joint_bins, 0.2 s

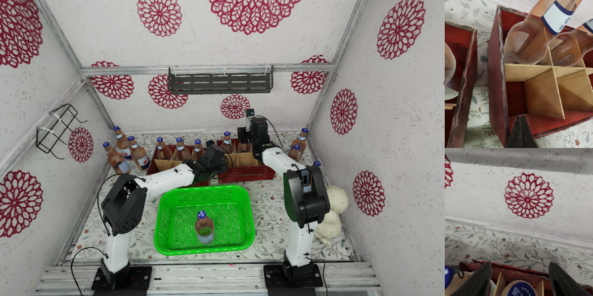R joints 13 110 80 9 -1 0, 560 -170 236, 92 22 -34, 24 -97 1, 63. L joints -45 118 89 -16 -13 -44, 421 -56 138, 66 -33 -67, -6 -92 38, 0. Camera -128 -63 865, 67 0 -74, -1 -100 -1

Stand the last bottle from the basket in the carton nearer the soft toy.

128 114 127 125 128 127 175 128 128 128 128 128 128 0
